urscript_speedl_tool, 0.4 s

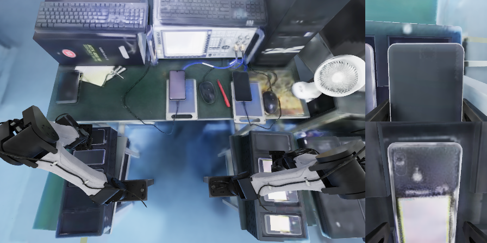R 479 843 33, 23 97 -3, -7 -1 -100, 91. L -489 853 180, -37 91 18, -3 -21 98, 80. Camera 997, 2 95 30, 100 -2 0

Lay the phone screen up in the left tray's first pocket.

speedl(in_tool([0.000, -0.002, -0.001, -0.01, 0.00, 0.00]), a=5) # right
rq_move(0) # right
speedl(in_tool([0.015, 0.016, 0.014, 0.04, 0.00, 0.00]), a=5) # left
rq_move(68) # left
